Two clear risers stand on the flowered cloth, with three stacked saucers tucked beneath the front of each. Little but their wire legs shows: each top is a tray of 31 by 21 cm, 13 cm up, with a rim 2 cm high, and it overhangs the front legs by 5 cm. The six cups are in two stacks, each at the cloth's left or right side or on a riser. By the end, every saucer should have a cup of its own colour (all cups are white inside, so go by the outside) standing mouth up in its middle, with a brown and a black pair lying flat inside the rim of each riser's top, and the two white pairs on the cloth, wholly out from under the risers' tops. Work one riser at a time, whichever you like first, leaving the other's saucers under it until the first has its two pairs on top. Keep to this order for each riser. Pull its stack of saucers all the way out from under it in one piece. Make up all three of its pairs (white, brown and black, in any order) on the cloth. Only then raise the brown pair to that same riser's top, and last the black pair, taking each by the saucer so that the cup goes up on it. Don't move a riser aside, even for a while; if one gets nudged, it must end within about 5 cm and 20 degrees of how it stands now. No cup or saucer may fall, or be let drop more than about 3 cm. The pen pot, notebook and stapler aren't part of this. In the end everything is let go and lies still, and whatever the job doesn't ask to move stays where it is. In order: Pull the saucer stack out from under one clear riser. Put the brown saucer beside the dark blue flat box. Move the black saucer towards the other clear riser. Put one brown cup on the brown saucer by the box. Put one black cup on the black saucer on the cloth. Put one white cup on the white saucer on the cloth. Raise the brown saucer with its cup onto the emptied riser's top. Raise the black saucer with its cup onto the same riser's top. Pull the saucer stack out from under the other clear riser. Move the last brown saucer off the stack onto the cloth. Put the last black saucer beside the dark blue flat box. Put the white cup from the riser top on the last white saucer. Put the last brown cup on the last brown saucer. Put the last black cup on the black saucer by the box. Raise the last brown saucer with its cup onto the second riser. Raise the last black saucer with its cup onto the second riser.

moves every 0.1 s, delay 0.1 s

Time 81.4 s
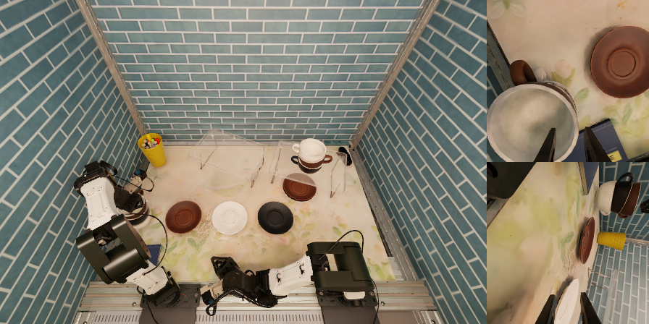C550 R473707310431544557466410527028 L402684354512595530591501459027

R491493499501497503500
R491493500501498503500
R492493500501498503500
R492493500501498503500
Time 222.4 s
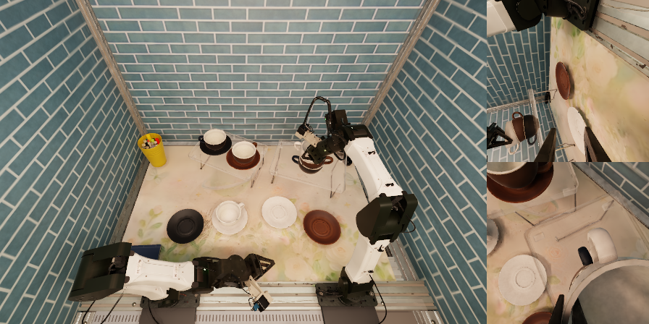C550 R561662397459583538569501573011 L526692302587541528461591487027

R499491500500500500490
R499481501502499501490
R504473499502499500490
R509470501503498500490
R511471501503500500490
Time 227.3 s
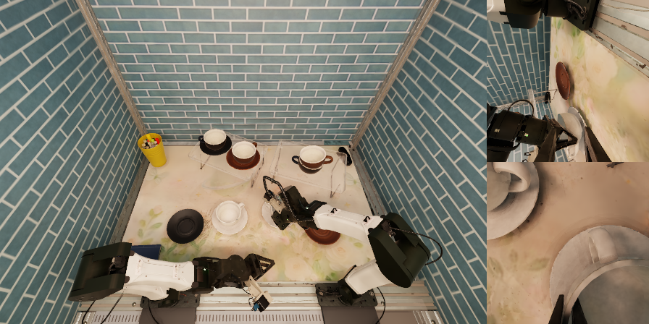C550 R532710355461585536570503571011 L526692302587541528461591487027

R494495511505500502490
R495496509504500502490
R497496506503500501490
R498496505
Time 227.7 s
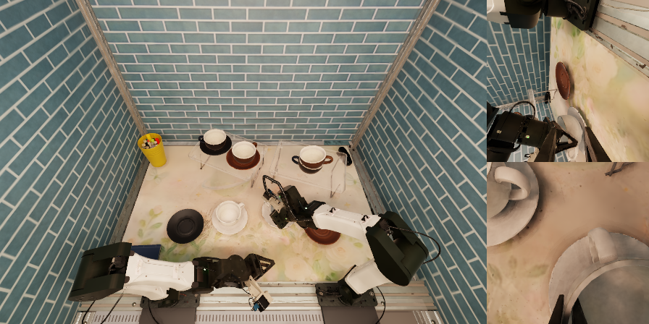C550 R531710357459583538570502571011 L526692302587541528461591487027

R499497503
R500498502
R500498501
hold
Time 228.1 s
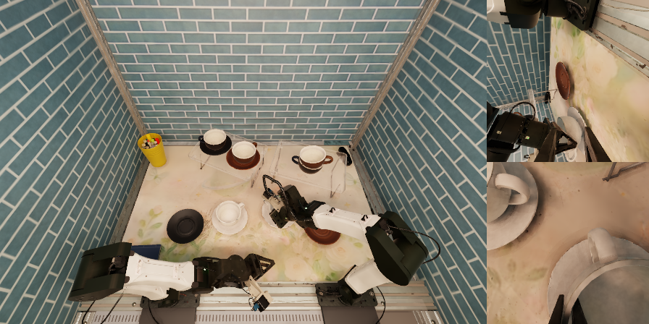C550 R531709358459582539570501571011 L526692302587541528461591487027

hold
hold
hold
hold
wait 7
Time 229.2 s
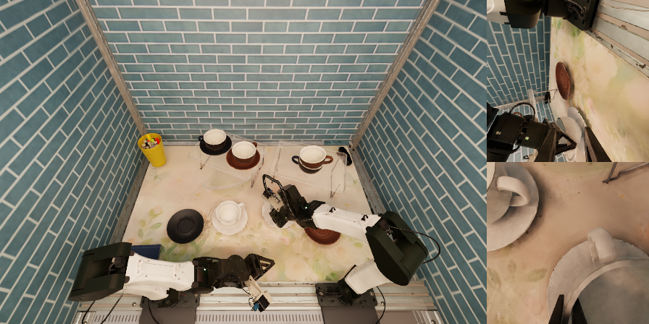C550 R531709358459582539570501572011 L526692302587541528461591487027

hold
hold
hold
R500500500500500500516
R500499500500500500516
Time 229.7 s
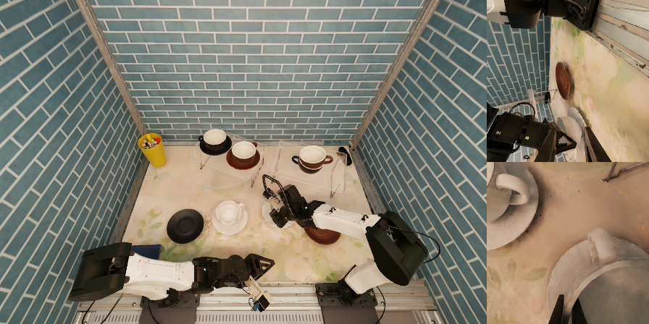C550 R531709358459582539570501572012 L526692302587541528461591487027

R500500500500500500514
R502504497
R503506495
R503506495
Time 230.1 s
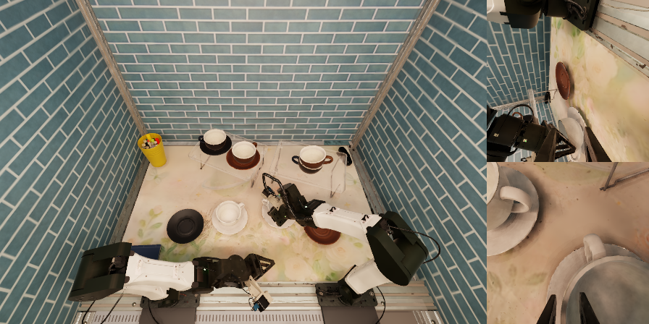C550 R530707360458581541570500572026 L526692302587541528461591487027

R504493494
R504479494497500499500
R504470493497499498500
R503467493497498498500
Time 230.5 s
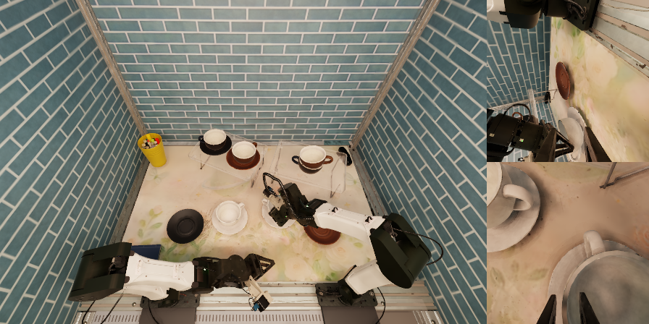C550 R530704359458581540570500572026 L526692302587541528461591487027

R515468502494496495500
R527470510491494492500
R534463520492495492500
R535461522493494492500
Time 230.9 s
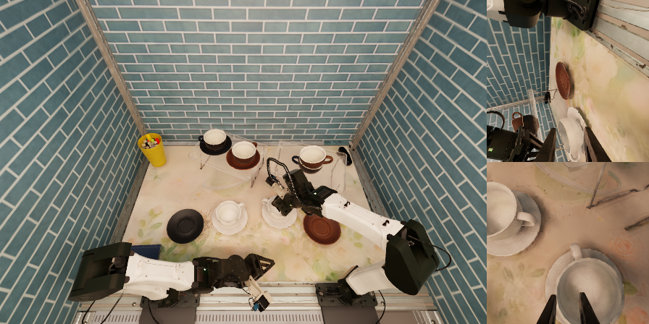C550 R535685366459581542569497572026 L526692302587541528461591487027

R534466516493493491500
R533468514493492491500
R533466514495493493500
R532463516496494495500
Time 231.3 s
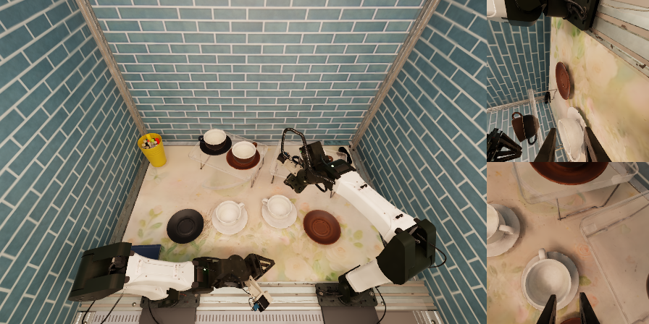C550 R545670376463582544568491573026 L526692302587541528461591487027

R533466519497497497500
R534471522497499498500
R532491522493499498500
R526507520490499498500
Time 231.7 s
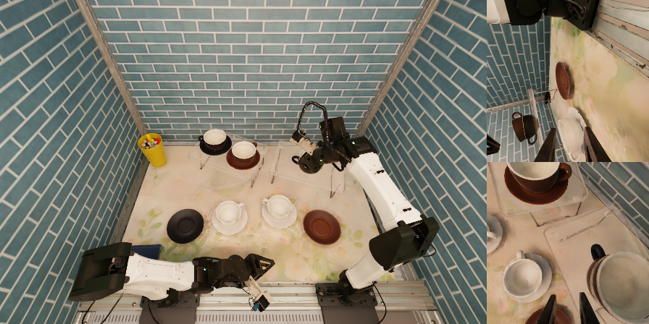C550 R557653387466580550568484571026 L526692302587541528461591487027

R519519516488498499500
R514521512488498499500
R510517509490498500500
R504516504493498501500
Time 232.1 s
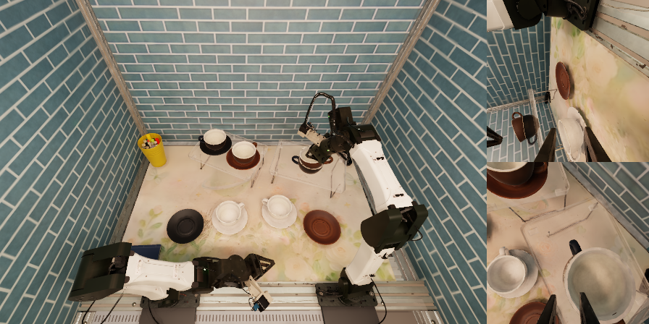C550 R565654394469583547569486571026 L526692302587541528461591487027

R499519500494498502500
R496521498494498502500
R496522500495498502500
R496519502496499502500
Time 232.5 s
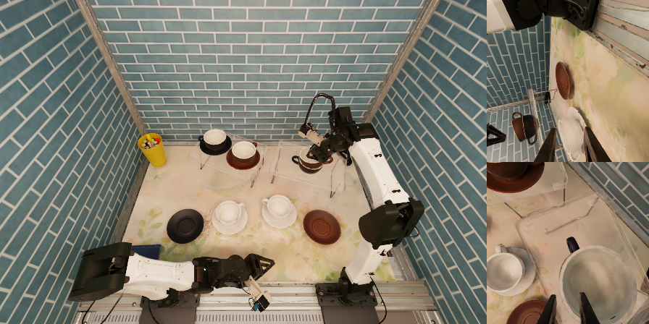C550 R566657395470585544568487572026 L526692302587541528461591487027

R495517502497499502500
R495517502497499502500
R496514501497499502500
R497511501498499502500
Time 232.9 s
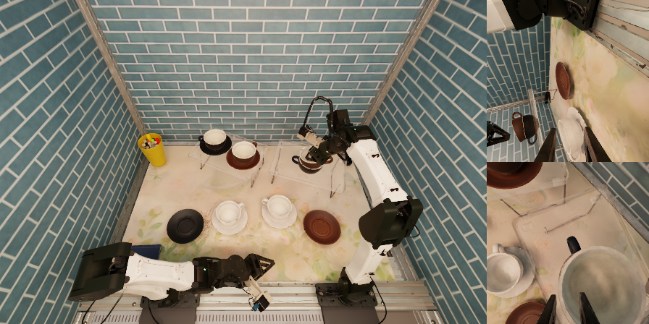C550 R566661396470585543568488572026 L526692302587541528461591487027

R497508500498499502500
R497508499497499502500
R497507498497499502500
R497507498497499502500
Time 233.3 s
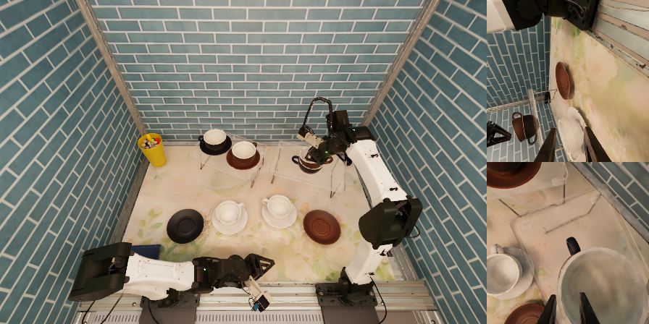C550 R565661396470585543568488572026 L526692302587541528461591487027

R497507498497499502500
R497507499
R498506499
R499505500
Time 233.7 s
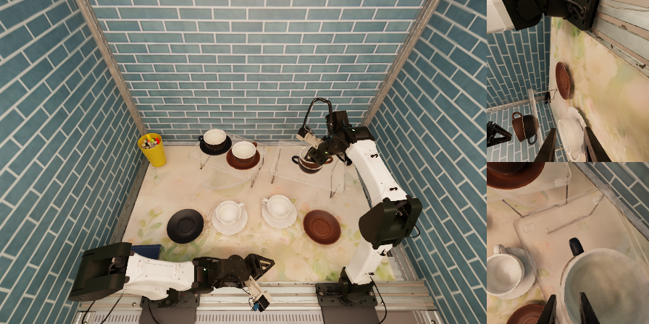C550 R565661396468585542568489573026 L526692302587541528461591487027

R500505500
R500504500
R500503500
hold
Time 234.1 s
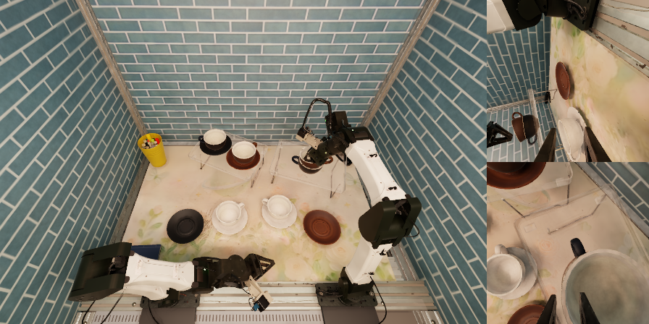C550 R564662396467585541568490573026 L526692302587541528461591487027

hold
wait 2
R496503501501501501500
R492506503503501502500
R495511505503501501500
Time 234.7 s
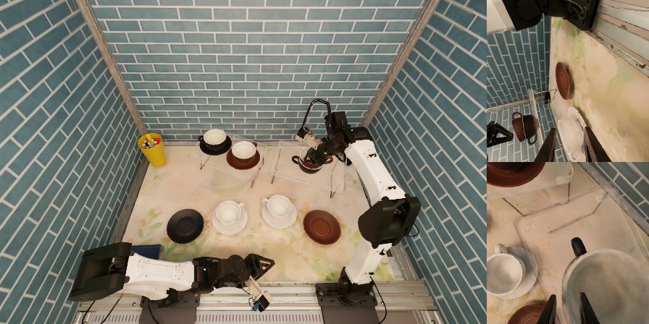C550 R564665396468586540568492573026 L526692302587541528461591487027

R497508506504501501500
R499503507506500501500
R501505507506500501500
R501501504505500500500
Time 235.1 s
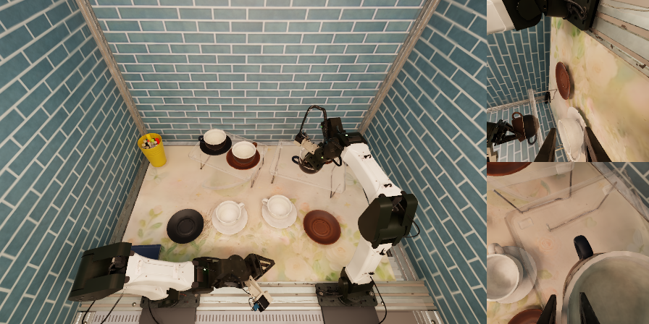C550 R564671396467586539568493573026 L526692302587541528461591487027

R501496500504500500500
R500491499503500500495
R501490498503501500495
R501491497
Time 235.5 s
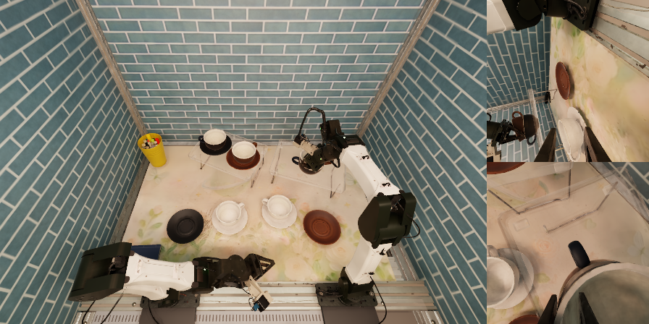C550 R564673398467586540568492573023 L526692302587541528461591487027

R502491497
R502491498
R502492499
R501496499501500500479
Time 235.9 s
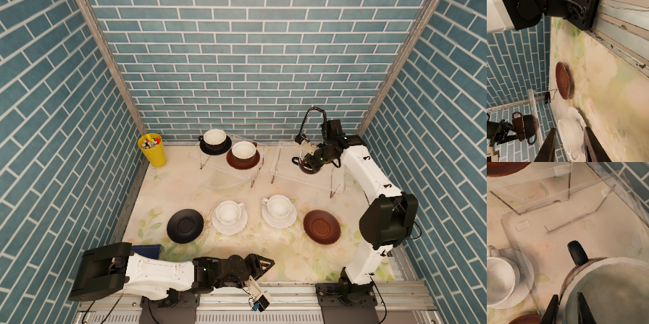C550 R564671397467585541568491573021 L526692302587541528461591487027

R501499500500500499479
R501500501500500499490
R500499501501500500490
R501499501501500500490
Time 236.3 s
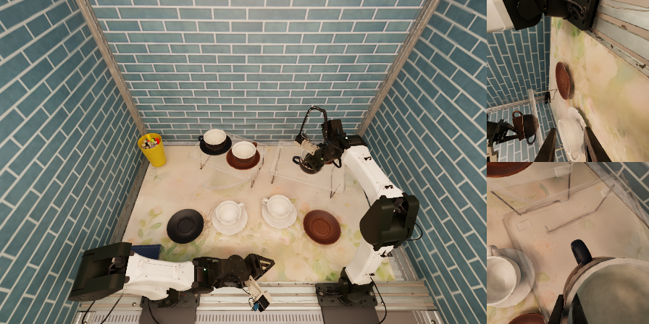C550 R564671397467585541568491573012 L526692302587541528461591487027

R500489503502500500490
R499479505503499500490
R502470502503499500490
R505464501504499499490
R504467500504498500490
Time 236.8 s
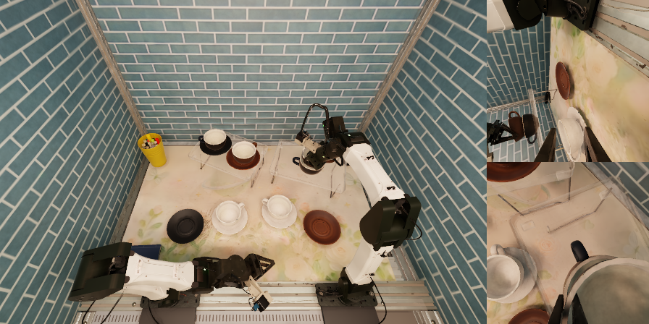C550 R564666396467585542568491573012 L526692302587541528461591487027

R504471499503497500490
R504474487504494502490
R503475476506491504490
R501475467507489506490
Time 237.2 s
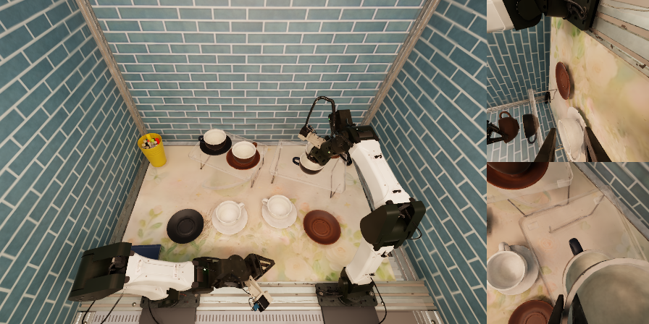C550 R566659392466585541566491574012 L526692302587541528461591487027

R501476459508487507490
R501477459510485508490
R501485462510485508490
R500497465508485507490
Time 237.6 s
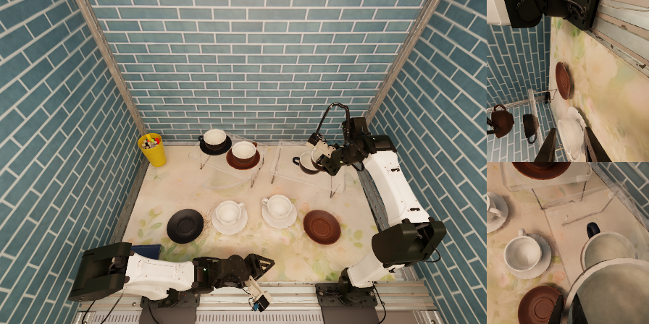C550 R569655377458582540560492579012 L526692302587541528461591487027

R499506467508484507490
R498510469508483507490
R497511472509484507490
R496511475510484508490
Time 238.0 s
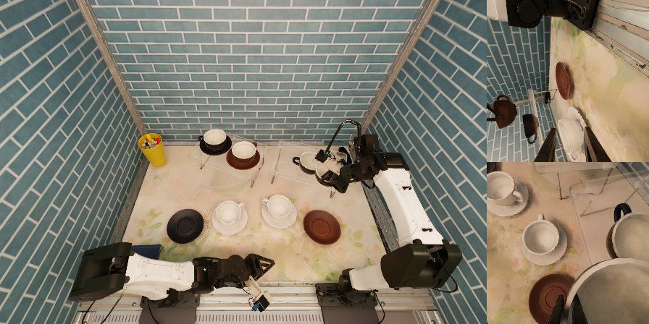C550 R572662363451581534552496585012 L526692302587541528461591487027

R495513475510484508490
R495505486510487507490
R495507487510488507490
R495510485510488507490
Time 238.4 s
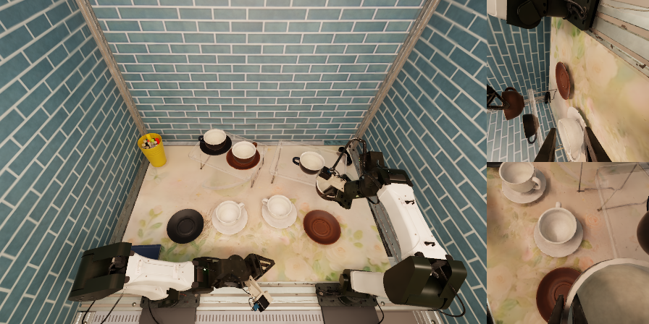C550 R572669355445578530544496590011 L526692302587541528461591487027

R497517477508488508490
R498522478508488508490
R498524482508488508490
R498527485508488507490
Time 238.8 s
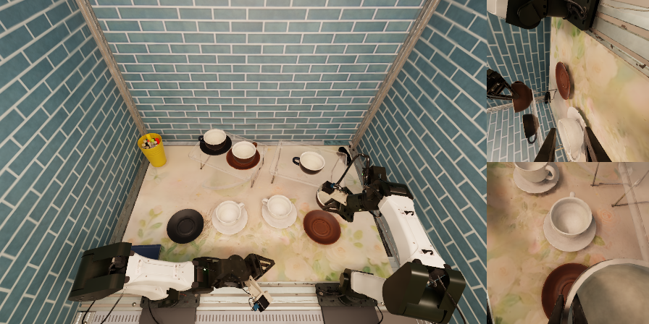C550 R574678347441576527539497592011 L526692302587541528461591487027

R499528489508488506490
R501528493509489505490
R502530495508489505490
R499519500507491505490
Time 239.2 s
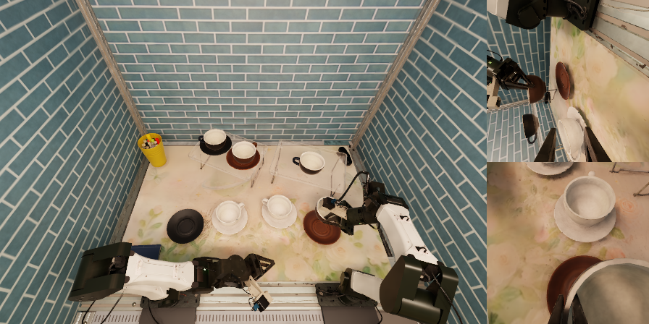C550 R576691341439576523531497595011 L526692302587541528461591487027

R498519499505492506490
R498517498505494506490
R498519496503495506490
R497518497501497506490
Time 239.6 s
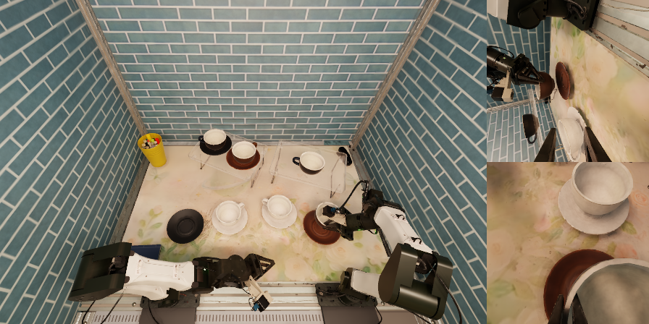C550 R578699338438576520526496596011 L526692302587541528461591487027

R496514500502498506490
R497511502502499505490
R496507502501499505490
R495505503501499506490
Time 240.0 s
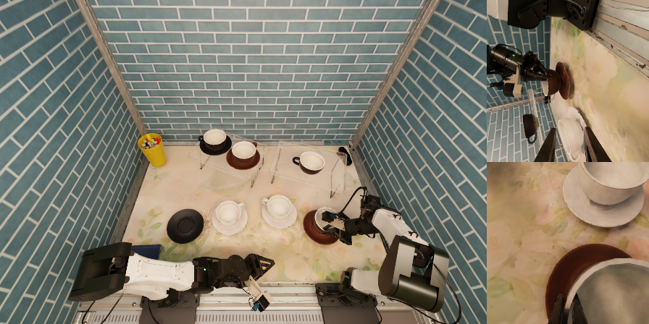C550 R578705337437575518525497597011 L526692302587541528461591487027

R494505502501499506490
R493504501501499506490
R493503499500500506490
R494503498499500505490
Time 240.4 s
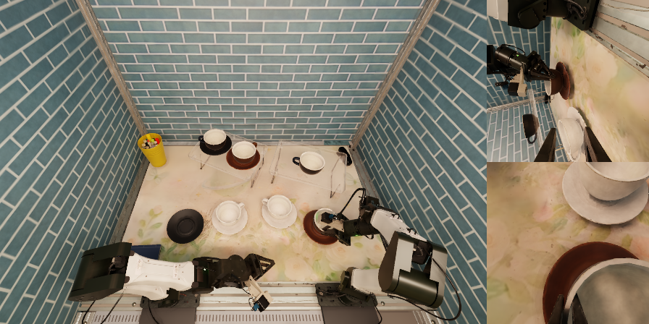C550 R578708337437575519525497597011 L526692302587541528461591487027

R494504496497500505490
R494503497497500505490
R494501498497500505490
R495500498498500505490
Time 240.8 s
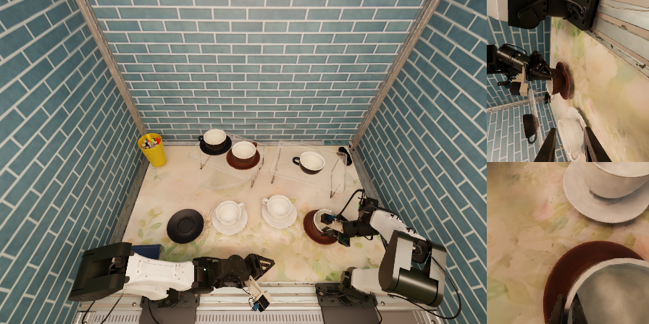C550 R578709337437575518525498597011 L526692302587541528461591487027

R495500498498500505490
R495500498498500505490
R495500498498500505490
R495500498498500504490
R496500497498500503490
